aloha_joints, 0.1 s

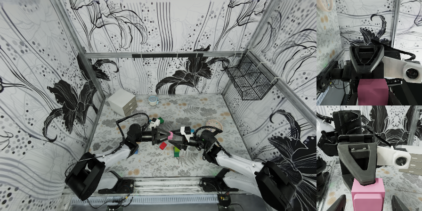R joints 37 65 21 43 -39 2, 201 -23 239, 24 97 -1, 97 -24 -4, 59. L joints -35 76 30 47 55 -93, 202 1 248, 1 -100 -1, 2 -1 100, 31. Camera -119 54 906, 64 0 -77, -2 -100 -1
[-0.609, 1.327, 0.521, 0.815, 0.962, -1.624, 0.34, 0.654, 1.128, 0.359, 0.750, -0.682, 0.031, 0.65]

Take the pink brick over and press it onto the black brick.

[-0.609, 1.327, 0.522, 0.814, 0.962, -1.624, 0.00, 0.657, 1.127, 0.365, 0.768, -0.679, 0.028, 0.66]
